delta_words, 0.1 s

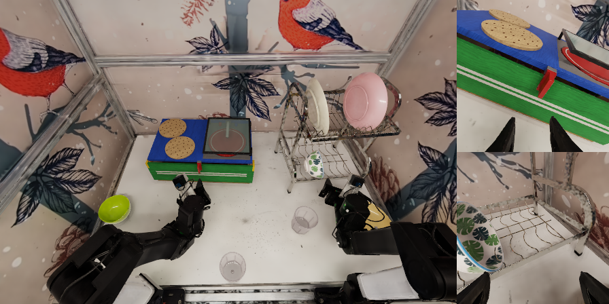R 423 687 402, 32 24 92, 94 7 -35, 90. L -130 660 397, -9 23 97, 93 -34 16, 35. Camera 797, -1 77 64, 100 1 0

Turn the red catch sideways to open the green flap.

R right 0 tipaway 0 L right 12 up 28 away 15 tipaway 7 cw 6 tipleft 6 open 1
